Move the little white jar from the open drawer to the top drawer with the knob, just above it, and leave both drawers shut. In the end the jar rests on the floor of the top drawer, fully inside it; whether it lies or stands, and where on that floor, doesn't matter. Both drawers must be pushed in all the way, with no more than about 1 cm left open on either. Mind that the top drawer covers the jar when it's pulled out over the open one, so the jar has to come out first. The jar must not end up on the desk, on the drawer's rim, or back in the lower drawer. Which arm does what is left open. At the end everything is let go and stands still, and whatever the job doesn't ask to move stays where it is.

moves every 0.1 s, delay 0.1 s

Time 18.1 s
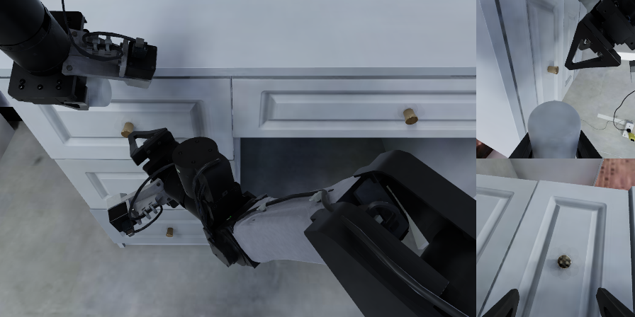C553 R455611344431523568476403508080 L445573339498592538498538408040

R495497511503503501500
R495498511502502501500
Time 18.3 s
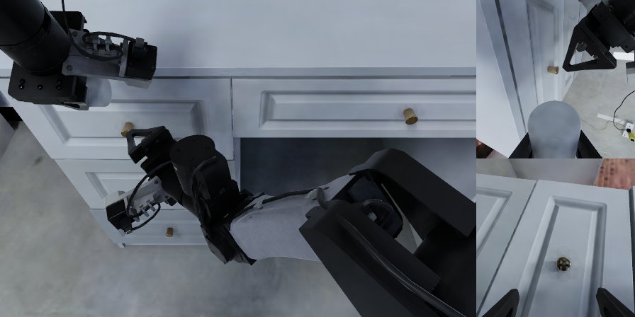C553 R454611345431523569476403508080 L445573339498592538498538408040

R496496509502502501500
R498496507502502502500
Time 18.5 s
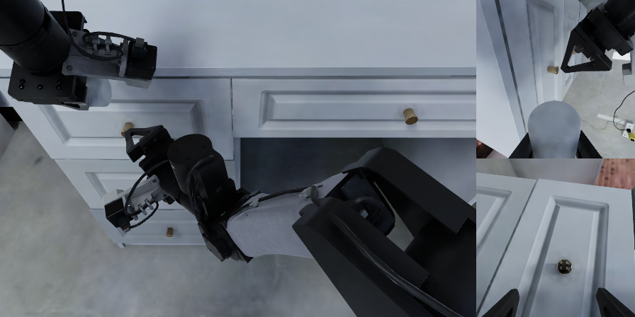C553 R453611346431523569476403508080 L445573339498592538498538408040

R500496505502502501500
R500497505502502501500
